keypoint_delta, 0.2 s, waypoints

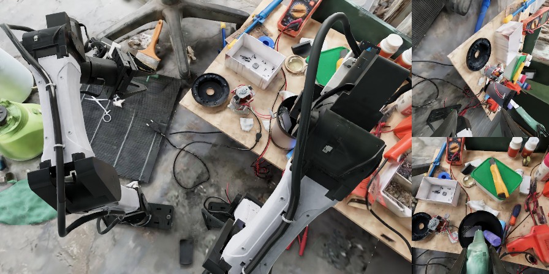R 222 455 234, 30 73 62, 88 4 -47, 23. L -140 564 346, 71 66 26, 54 -74 39, 45. Camera 842, 1 94 33, 100 -1 0

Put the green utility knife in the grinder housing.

R516515519495517481478517491 L492496487498502504481508519
